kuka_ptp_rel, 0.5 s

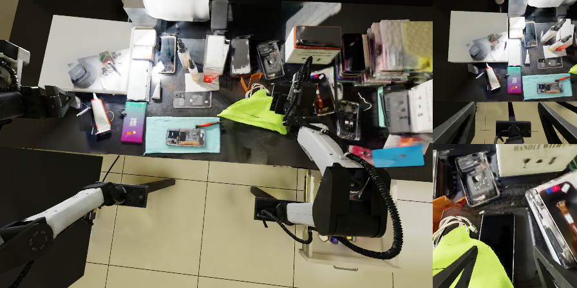R joints 4 101 49 1 5 7, 419 -297 48, 63 -4 -78, -7 -100 -1, 85. L joints 13 76 98 -84 6 11, 272 357 324, 49 1 -87, 1 -100 0, 94. Camera 134 -83 759, 13 6 -99, 9 -99 -4

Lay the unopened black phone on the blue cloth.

R: PTP_REL {A1 1.12, A2 4.26, A3 1.04, A4 3.36, A5 0.91, A6 0.86}
